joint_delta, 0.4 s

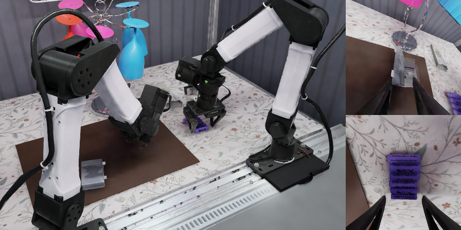R joints 31 85 42 -39 6 34, 222 -189 21, 16 -1 -99, -6 -100 0, 70. L joints -60 106 43 21 -46 -54, 305 17 59, 89 -9 -46, 7 -94 33, 39. Camera -498 322 621, 74 -42 -54, -49 -87 0

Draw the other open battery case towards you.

R500500500500500500499 L500500500505501502486
